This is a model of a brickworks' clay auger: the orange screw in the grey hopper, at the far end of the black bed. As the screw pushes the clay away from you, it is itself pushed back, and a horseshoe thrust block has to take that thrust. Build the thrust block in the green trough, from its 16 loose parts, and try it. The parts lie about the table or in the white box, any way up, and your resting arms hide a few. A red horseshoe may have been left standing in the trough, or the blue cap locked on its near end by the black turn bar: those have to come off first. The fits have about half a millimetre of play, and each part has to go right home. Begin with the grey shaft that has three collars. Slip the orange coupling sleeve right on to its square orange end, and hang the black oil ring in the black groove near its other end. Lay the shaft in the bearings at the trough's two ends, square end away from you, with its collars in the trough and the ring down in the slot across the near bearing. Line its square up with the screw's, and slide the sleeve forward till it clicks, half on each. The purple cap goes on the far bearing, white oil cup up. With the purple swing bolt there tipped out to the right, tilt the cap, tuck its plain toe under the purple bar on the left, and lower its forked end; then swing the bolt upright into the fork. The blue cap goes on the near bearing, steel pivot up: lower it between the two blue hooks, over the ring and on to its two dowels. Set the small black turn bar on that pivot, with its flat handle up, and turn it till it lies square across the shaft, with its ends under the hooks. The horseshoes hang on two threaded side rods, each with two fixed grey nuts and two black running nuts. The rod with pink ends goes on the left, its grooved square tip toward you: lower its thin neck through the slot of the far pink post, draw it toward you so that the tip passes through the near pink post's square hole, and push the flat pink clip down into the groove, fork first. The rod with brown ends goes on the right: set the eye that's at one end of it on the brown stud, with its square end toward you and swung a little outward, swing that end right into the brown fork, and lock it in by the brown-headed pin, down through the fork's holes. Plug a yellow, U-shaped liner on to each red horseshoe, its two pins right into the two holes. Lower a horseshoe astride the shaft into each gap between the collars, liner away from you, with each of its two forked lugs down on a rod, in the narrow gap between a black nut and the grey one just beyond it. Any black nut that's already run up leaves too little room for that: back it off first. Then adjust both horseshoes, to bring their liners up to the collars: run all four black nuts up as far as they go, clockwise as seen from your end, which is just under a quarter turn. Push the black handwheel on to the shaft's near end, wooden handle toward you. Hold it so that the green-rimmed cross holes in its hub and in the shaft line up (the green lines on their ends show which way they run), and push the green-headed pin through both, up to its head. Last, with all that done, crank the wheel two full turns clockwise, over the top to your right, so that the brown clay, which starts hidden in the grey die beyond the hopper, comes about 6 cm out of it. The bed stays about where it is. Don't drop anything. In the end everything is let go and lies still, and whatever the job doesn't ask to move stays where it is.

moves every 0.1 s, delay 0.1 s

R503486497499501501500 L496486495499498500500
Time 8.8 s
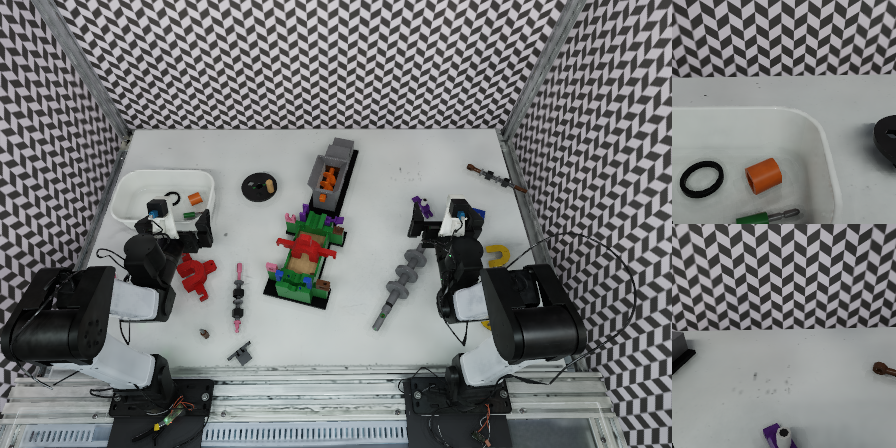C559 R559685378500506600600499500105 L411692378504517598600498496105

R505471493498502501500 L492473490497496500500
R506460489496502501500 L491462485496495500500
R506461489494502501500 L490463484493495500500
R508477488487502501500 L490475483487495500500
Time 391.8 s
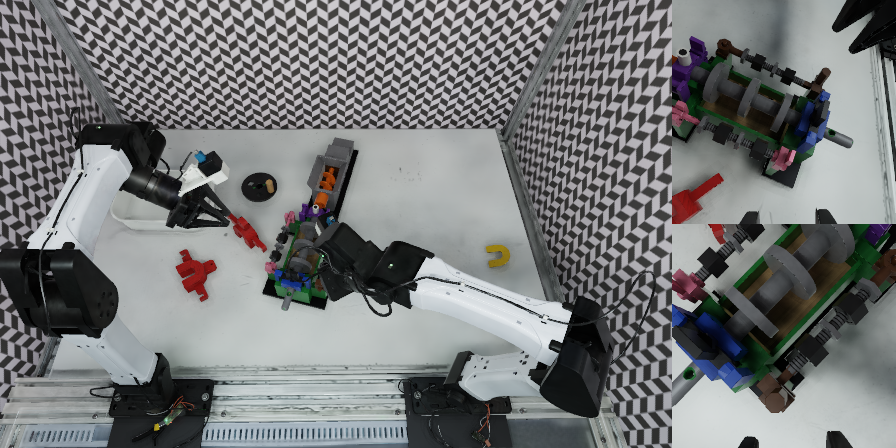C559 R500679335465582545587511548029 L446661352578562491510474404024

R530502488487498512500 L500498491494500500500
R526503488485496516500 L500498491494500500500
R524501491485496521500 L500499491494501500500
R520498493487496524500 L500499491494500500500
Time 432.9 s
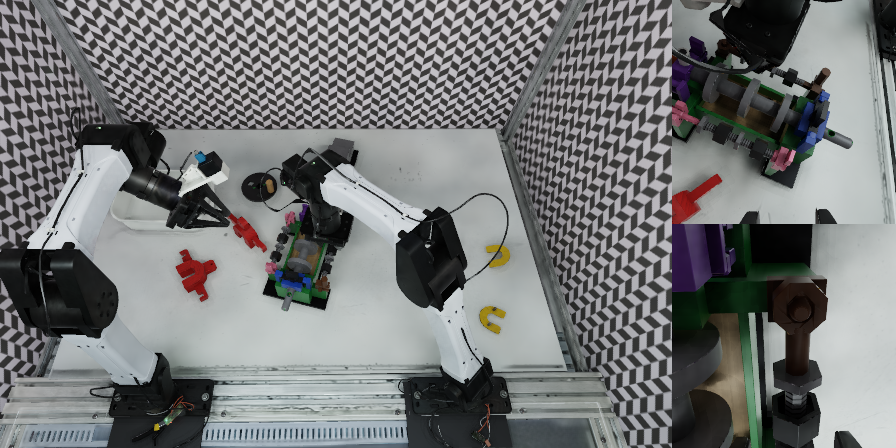C559 R497697356507600497598492479036 L447662352579561491510473404024

R543477484495484499500 L500498491495500500500
R547484481493482498500 L500498492495500500500
R546489480492480498500 L500498492495500500500
R541491482493481498500 L500498492495500500500
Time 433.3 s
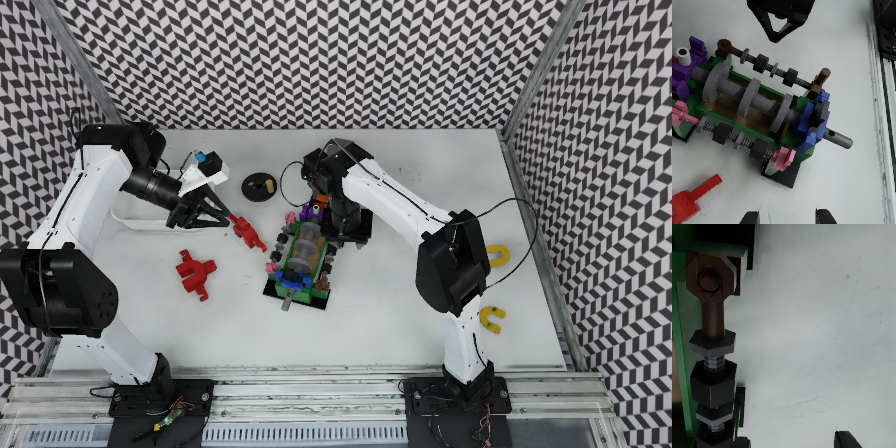C559 R510693352510599491599489494036 L447662352579561491510473404024

R542491483493480499500 L499498492495500500500
R543492482494479499500 L500498492495500500500
R540493483494481499500 L500498491495500500500
R543493483494480499500 L500498491495500500500
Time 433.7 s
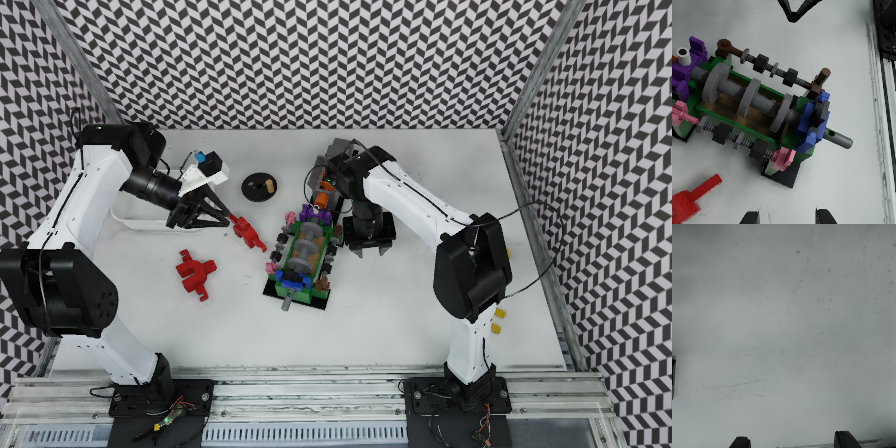C559 R522692347514598484598489514036 L447662352579561491510473404024

R544494484494478498500 L500498491495500500500
R542495484495480498500 L500498491495500500500
R544495484495479497500 L500498492495500500500
R545496483494478497500 L500498491495500500500
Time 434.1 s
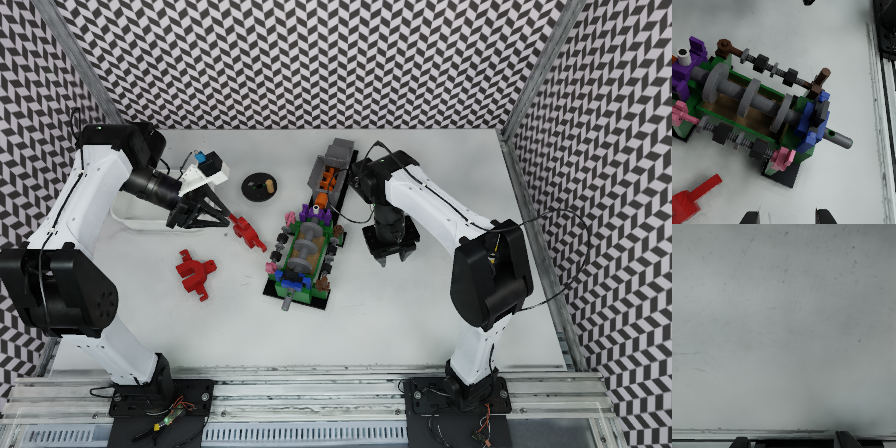C559 R532693343517597481595489529036 L447662352579561491510473404024

R542496484495480497500 L500498492495500501500
R544497485495479497500 L500498491495500500500
R546498485495477497500 L499498492495501500500
R540498487496480498500 L499498492495500500500
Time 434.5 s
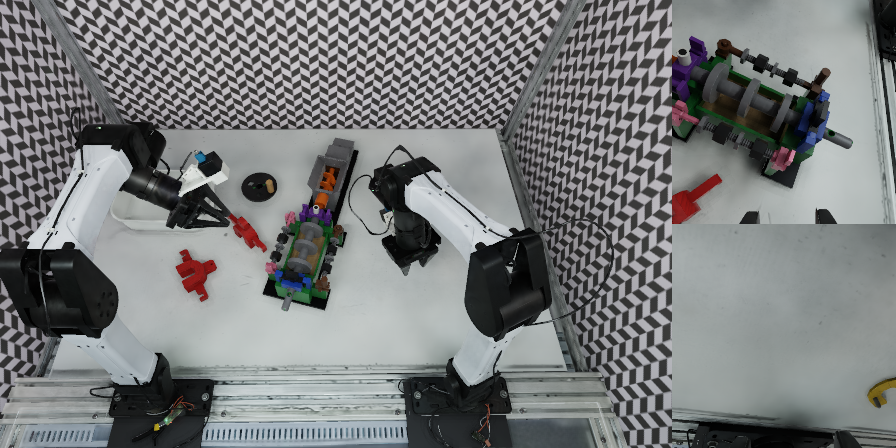C559 R544693339523595478588490546036 L447662352579561491510473404024

R541499488496480498500 L500498491495500500500
R542499489496478498500 L500498491495500500500
R540500488496480497500 L500498492495500500500
R542500487496479497500 L499498492495500500500
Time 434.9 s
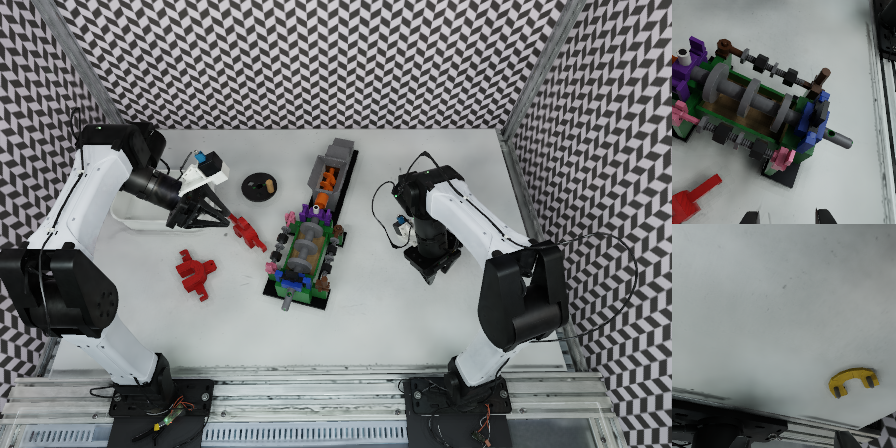C559 R557694334528593476578492562036 L447662352579561491510473404024

R543502487495478497500 L500498492495500500500
R541502487495480497500 L500498491495500500500
R542503487495479497500 L500498491495500500500
R539504488496479497500 L500498492495501501500
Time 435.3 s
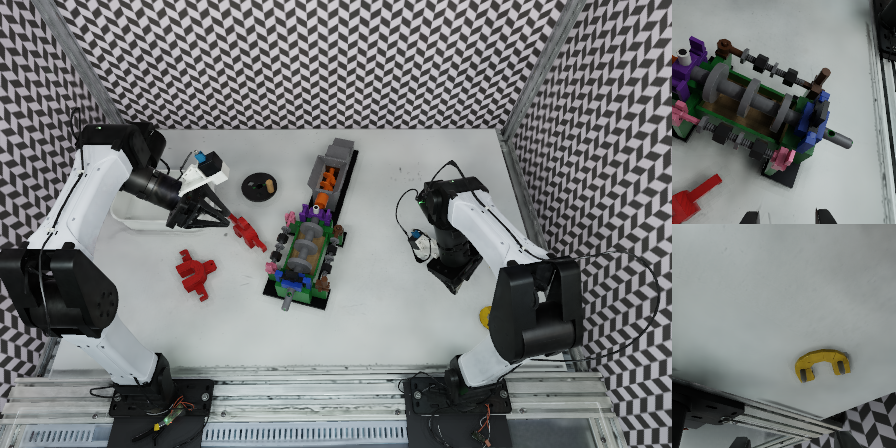C559 R569696330534591475567495574036 L447662352579561491510473404024

R538505488496481497500 L500498492495500500500
R531504491497483497500 L499498491495500500500
R526505493497486497500 L499498492495500500500
R521506494497488497500 L500498491495500501500
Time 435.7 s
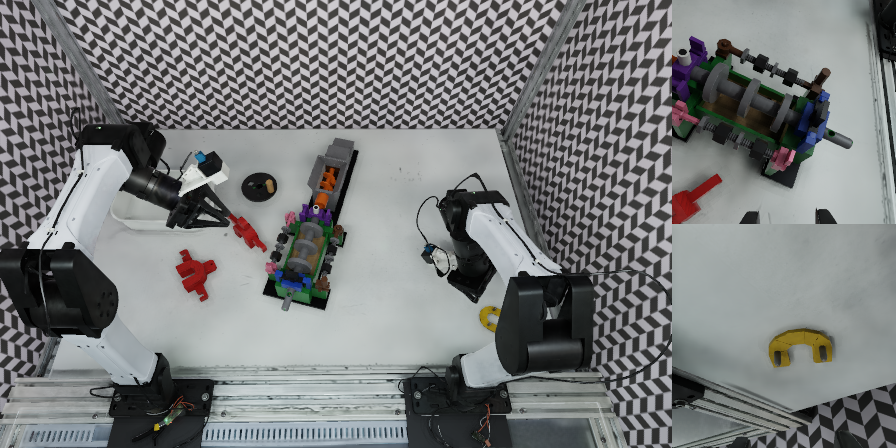C559 R577698327538589476556498583036 L447662352579561491510473404024

R518506494497490497500 L500498491495500500500
R516504494498492497500 L500498491495500500500
R514503494499493498500 L499498492495500500500
R514503494499494498500 L500498491495500500500
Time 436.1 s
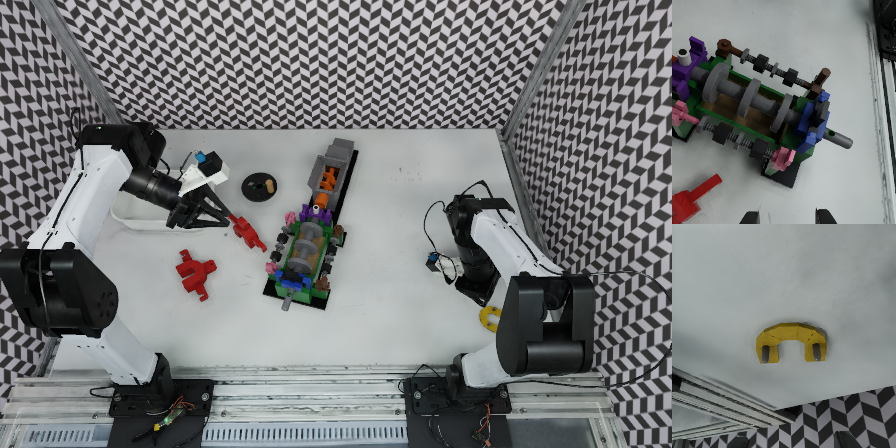C559 R581700326540588476551500586036 L447662352579561491510473404024

R513503494499495498500 L500498491495500500500
R513503494498495498500 L500498492495500500500
R511502494499496498500 L500499492495500501500
R509500495499497498500 L500498491495500500500
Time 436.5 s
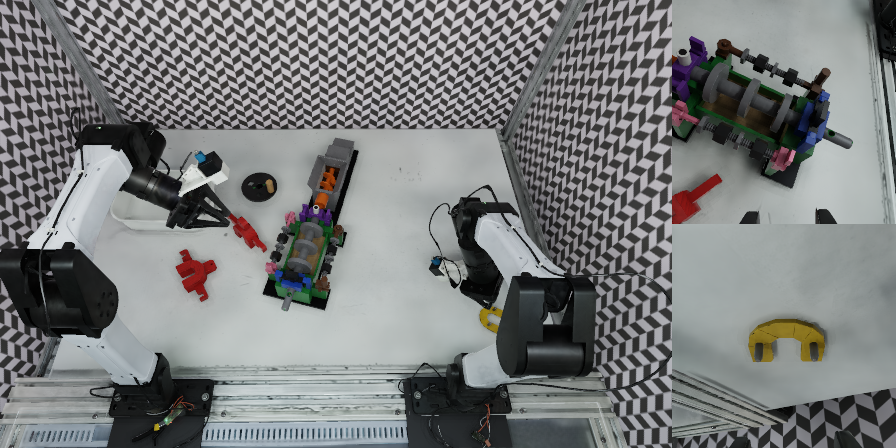C559 R583702326541588476548501588036 L447662352579561491510473404024

R506499495500498498500 L499498492495500500500
R505499495 L499498492495500500500
R505499495 L500499491495500500500
R505499494 L500499491495500500500
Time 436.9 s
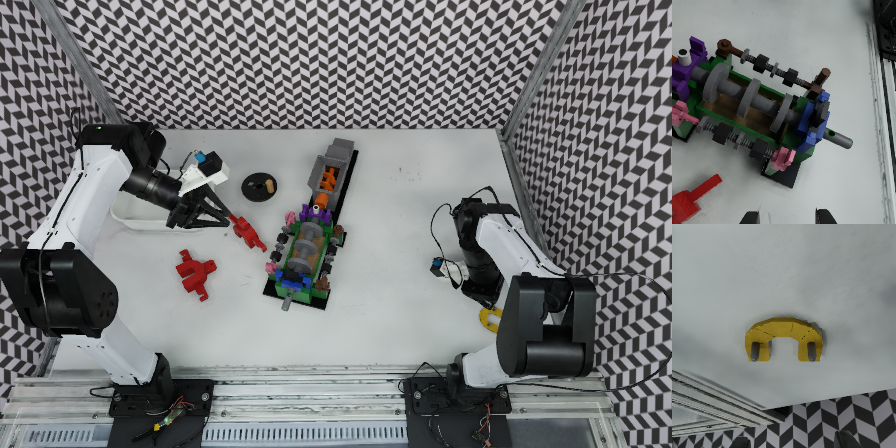C559 R584702326542588476547501588036 L447661352579561491510473404024

R505498495 L500499491495500500500
R503498497 L499499492495500500500
R502499499 L500499492494500500500
L500499491494501500500
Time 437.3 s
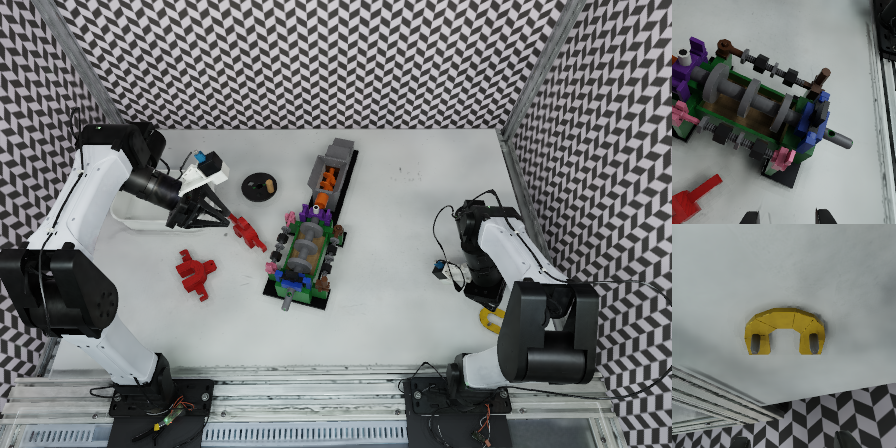C559 R585701325543587477547500589036 L447661352579561491510473404024

L500499491494500500500
L500499492495500500500
L500499491495501500500
L500499492495500501500
L500499492495500500500
L500499491494500500500
L499499492495500501500
L500499491495500500500
L500499491494500500500
L500499492495500500500
L500499492495500500500
L499499492494500500500
L500499491495500500500
L500499491495500500500
L500499492495500500500
L500499492494500500500
R502513498499500500528 L500499492494500500500
R505524495498500500528 L500499492495500500500
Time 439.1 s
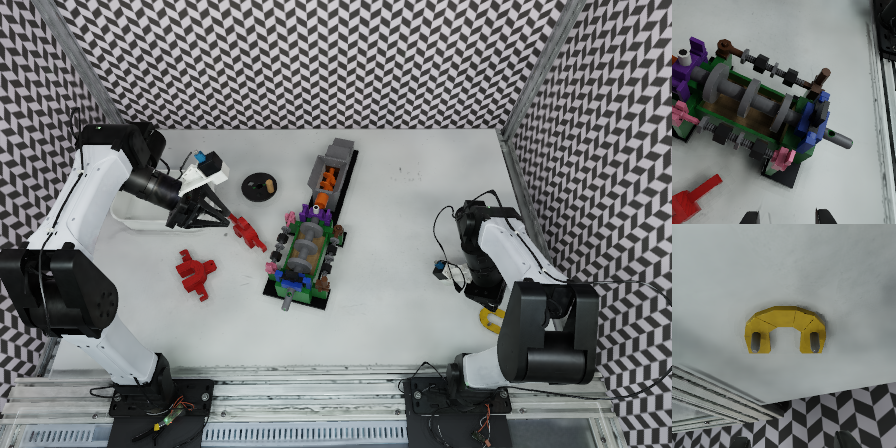C559 R585703324543587476547501588056 L447661352579561491510473404024

R506528495498500500514 L500499492495500501500
R506526499 L500499492495500500500
R505522503 L499499492495500500500
R505519503501499499500 L499499492495500500500
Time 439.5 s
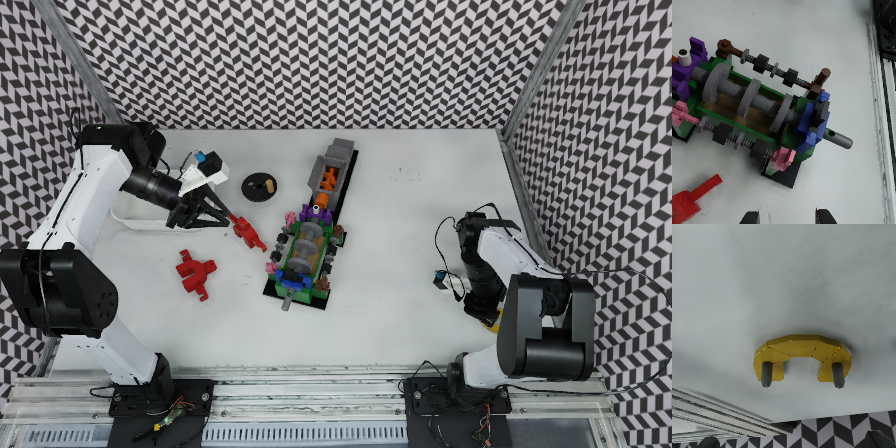C559 R586711322543587475548502588063 L447661352579561491510473404024

R505516502 L500499492495500500500
R504514502 L500499492495500500500
R504511502 L499499492495500500500
R504511502 L500499492495500501500
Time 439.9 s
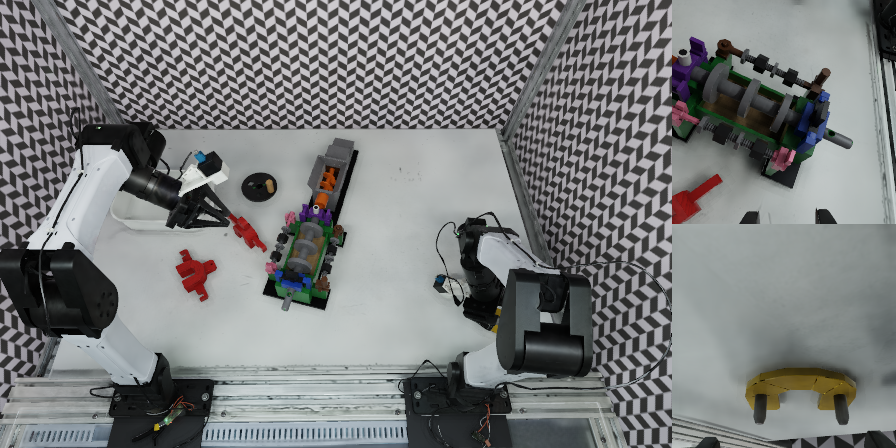C559 R587714322543587476548501588063 L447661352579561491510473404024

R505510502500499499500 L500499491494500500500
R505511501 L500499492495501500500
R504508501 L499499492495500500500
R502506501 L500499491495500501500
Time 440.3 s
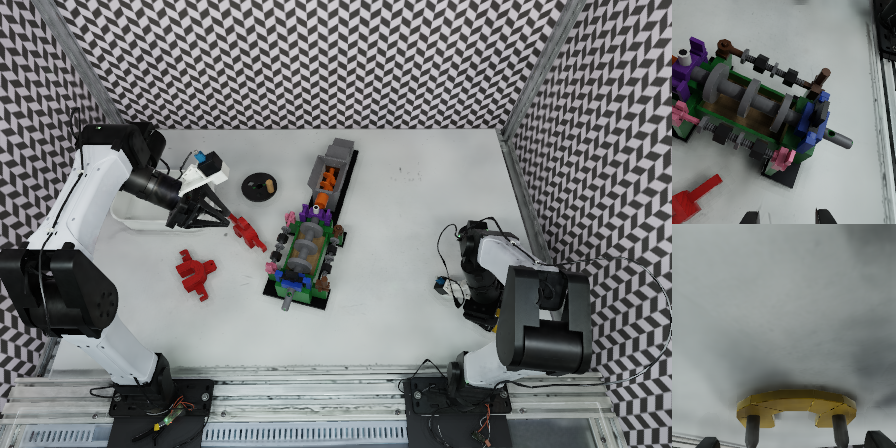C559 R588717322543587476548500588063 L447661352579561491510473404024

R502503501 L500499491495501501500
R501503500 L500499492495500500500
R501502499 L499499492495500500500
R501502499 L499499492495500500500
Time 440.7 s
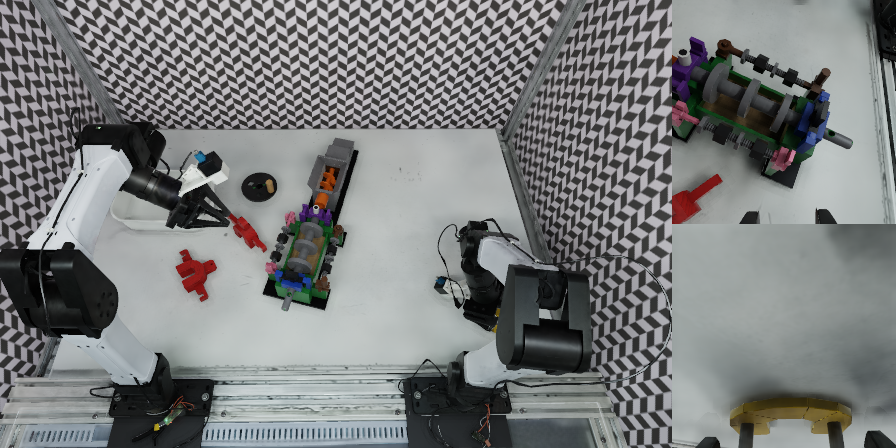C559 R588717322543587477548500588063 L447661352579561491510473404024

R501502499 L500499492495500500500
L500499491494501500500
L500499492495500500500
L499499491495500500500
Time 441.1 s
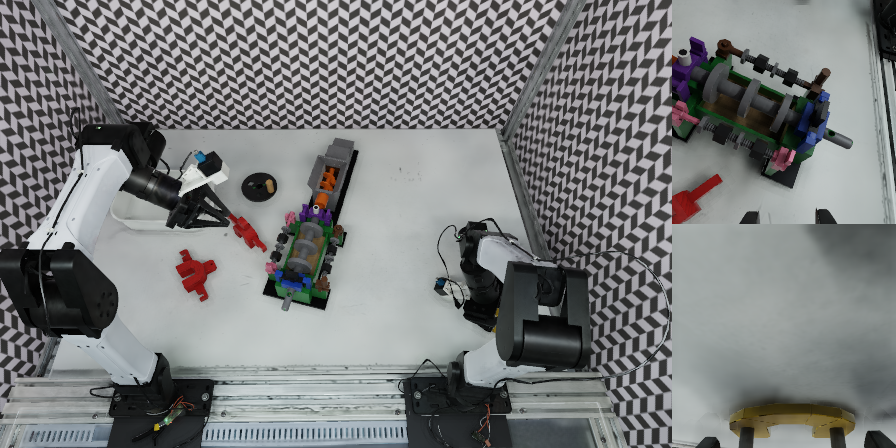C559 R589718322544587476547501588063 L447661352579561491510473404024

L500499491495500500500
L500499491494500500500
L500499492495500500500
L500499492495500500500
L499499492495500500500
L500499492495500501500
L500499491494500500500
L500499492495500500500
L499499492495500500500
L500499492495500500500
L500499492494500500500
L500499492495500500500
L499499492495500500500
L500499492495500500500
L500499491495500500500
L500499492495500500500
R500500500501500500460 L499499492495500501500
R500500500501500500460 L500499492495500500500
R500500500501500500460 L500499491495500500500
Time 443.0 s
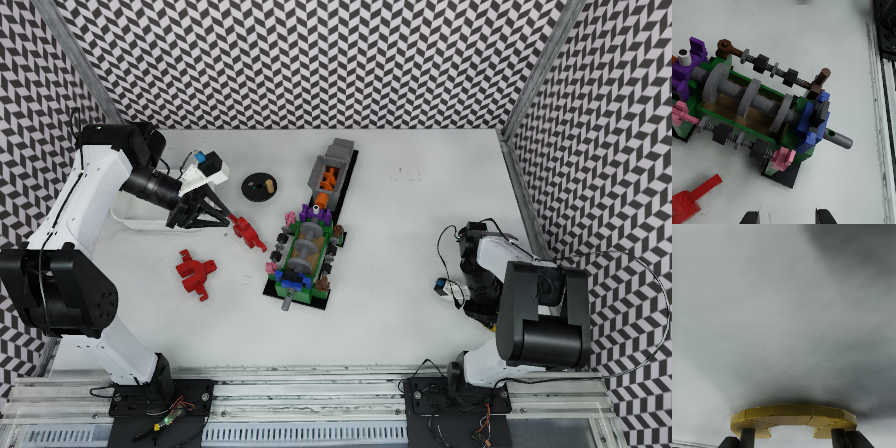C559 R589718322544587476547501588045 L447661352579561491510473404024

R500500501501500500460 L500499492495500500500
R500500501501500500460 L500499492495500500500
L500499492495500501500
L500499492495500500500
L499499492495500500500
L499499492495500500500
L500499492495501501500
L500499492495501500500
L500499492495500500500
L499499492495500500500
L500499492495500500500
L500499492495500500500
L500499492495500500500
L500499492495500500500
L500499492495500500500
L500499492495500500500
L500499492495500500500
L500499492495500500500
L500499492495500500500
L500499492495500500500
L500499492495500500500
L500499492495500500500
L499499492495500501500
L500498492495500500500
L500498492495500500500
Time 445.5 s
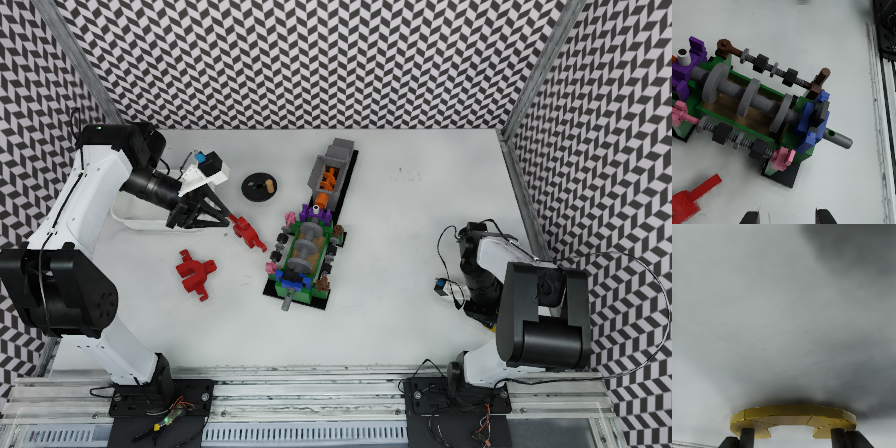C559 R589718322544587476547500588045 L447662352579561491510473404024

L500498492495500500500
L499498492495500500500
L499498492495500500500
R500485501501500500490 L505498502493496500540
R500470503503500500490 L510498511492492499540
R488462505506499504490 L512497512487489499532
R476461503507498509490 L512497512486488498512
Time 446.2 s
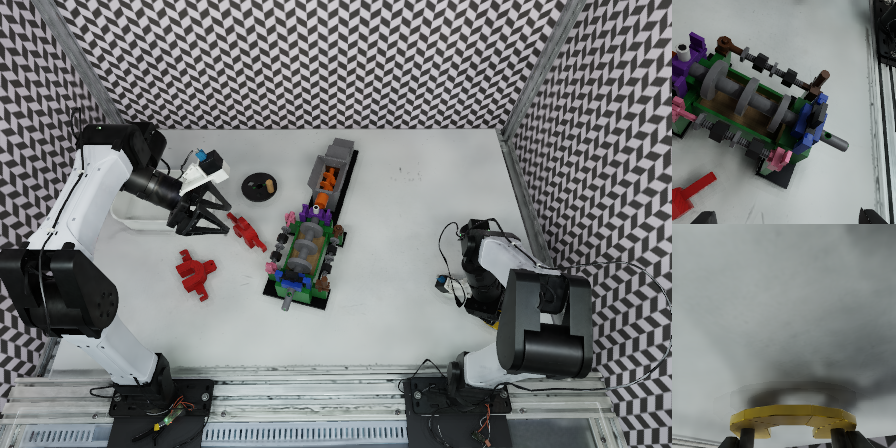C559 R589712325544588483547493588045 L448661352578561490515466407069

R475474495502498509490 L510498513489490498506
R469478493502496511490 L509499513489490498500
R466478495504496513490 L510499514488490498500
R469478497506496511490 L510499514490491498500
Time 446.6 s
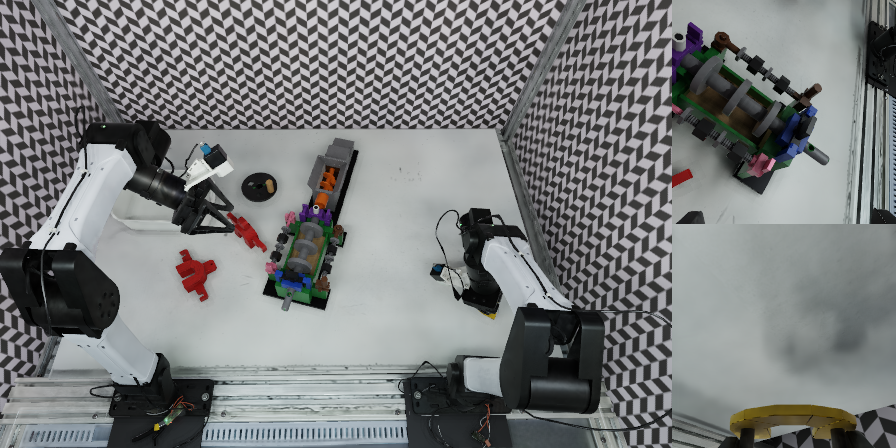C559 R580703327535594496542488590045 L450660352580560489525451416075

R467476500509496513490 L510499514489490498500
R463477500509495514490 L511499514488489499500
R469482499506497512490 L509499514491491499500
R466481502509496513490 L510499515490491499500
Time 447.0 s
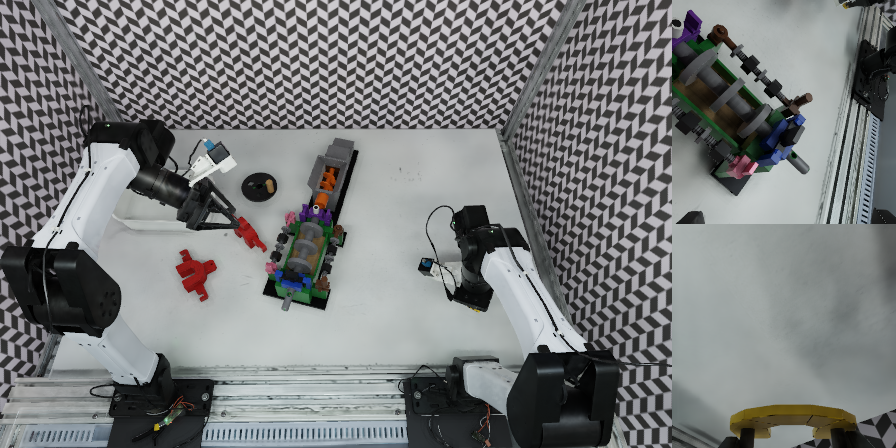C559 R570697329524597510538481591045 L451659352580559488533440427075

R464481504510496514490 L510499516489490498500
R469484504509497512490 L510500516491492498500
R467482507511497513490 L510499515490491498500
R463481509513496514490 L511498516489490499500
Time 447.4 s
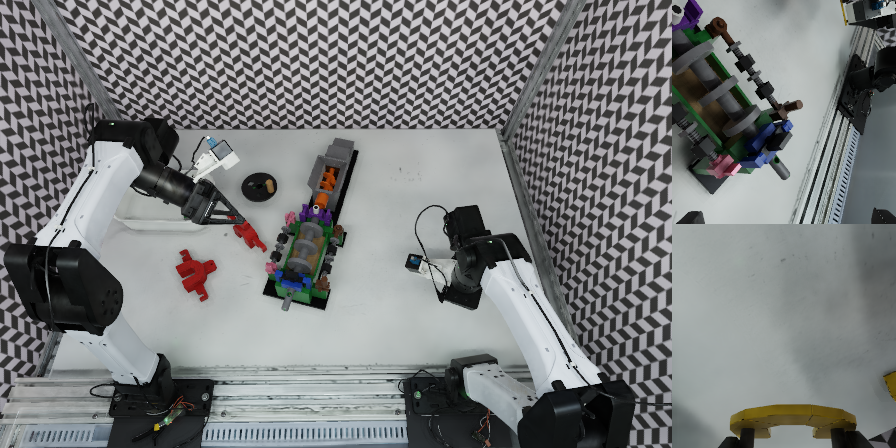C559 R561693330512597521534476591045 L453659352581557487539431439075

R468483509511497512490 L510499515492492499500
R465483511513497514490 L510499516490491499500
R463485512514497516490 L510499516488490499500
R455482514517494518490 L512498517486488499500
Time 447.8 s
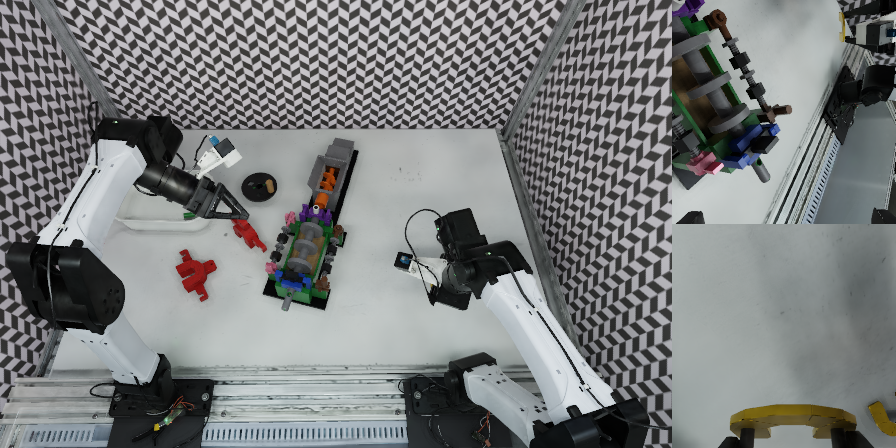C559 R552689332501595532532469590045 L454658353581556486544425451075

R452481514518494519490 L513498516484488499500
R465487511512497514490 L511499515490491498500
R465487512512497515490 L510499517490491498500
R462485514514497516490 L510499517488490499500
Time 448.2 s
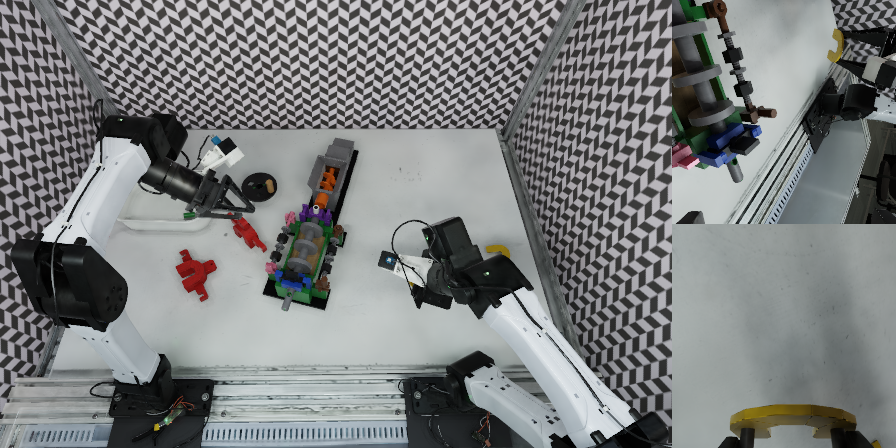C559 R540685334484587547530459586045 L457657353583554485549418471075

R456481516518495518490 L512498517486489499500
R454477519521495519490 L514498516484488499500
R454474522522496520490 L514498514483488499500
R453471522522496520490 L514498515483488500500
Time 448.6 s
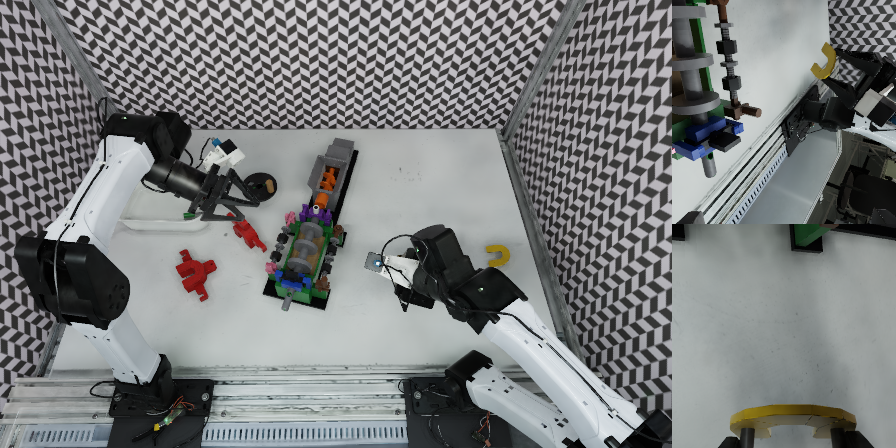C559 R528682336468576557529451582045 L459656353584552483552415491075

R466475519517499516490 L511499517490491499500
R465476520516499516490 L511500516490492499500
R462478522517498516490 L512500515488491499500
R468482517513498513490 L511501516492493499500
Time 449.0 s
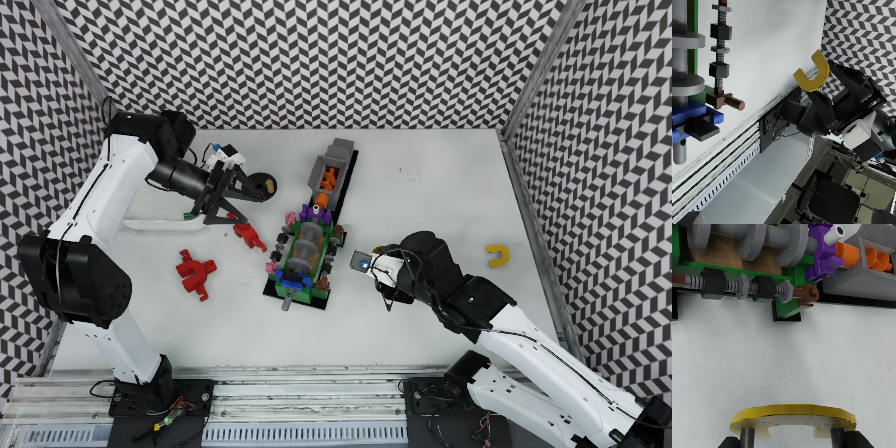C559 R517679340456563564531444577045 L461655353584551482553416510075

R466477518516497514490 L512501515491493499500
R462469519519497517490 L513500515490492500500
R468473515517497515490 L511500515493494499500
R465471515518497516490 L513501515492493499500
